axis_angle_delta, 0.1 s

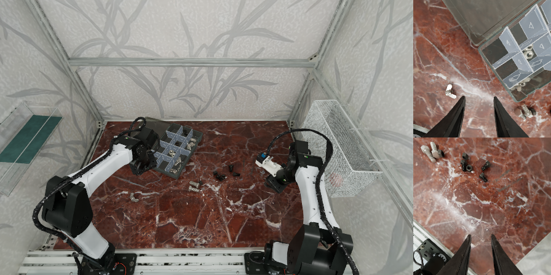R 258 -311 154, 27 27 -93, 69 -72 -1, 31. L 344 202 120, 26 11 -96, 48 -88 4, 44. Camera -118 -62 888, 64 0 -77, 0 -100 0

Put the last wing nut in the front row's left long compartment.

right position: 0.0 0.0 0.0; gripper: 3.1
left position: -4.4 2.0 0.9; rotation: -0.38 0.32 0.87 8.0; gripper: 4.4
